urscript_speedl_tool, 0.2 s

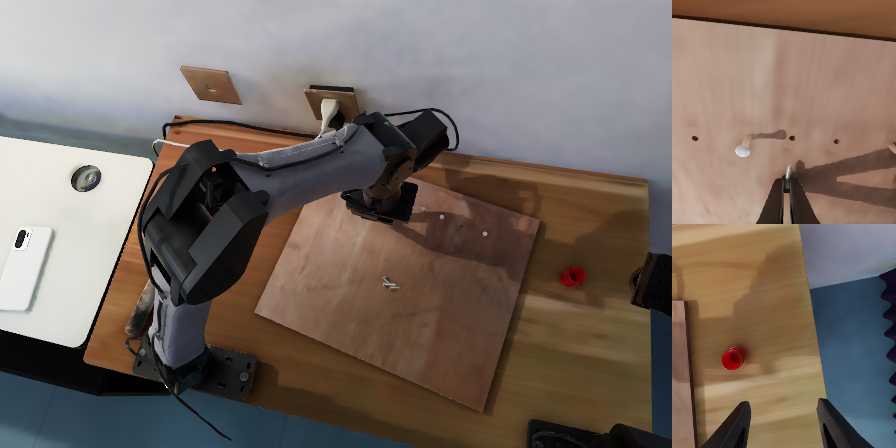R 374 613 114, 12 95 30, 93 0 -37, 51. L 12 714 266, 1 100 1, 96 -1 -30, 6. Camera 738, -9 94 33, 100 10 0

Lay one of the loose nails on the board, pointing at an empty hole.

speedl(in_tool([0.000, 0.000, 0.000, 0.00, 0.00, 0.00]), a=5) # right
rq_move(110) # right
speedl(in_tool([0.002, 0.001, 0.003, 0.00, 0.00, 0.00]), a=5) # left
rq_move(252) # left
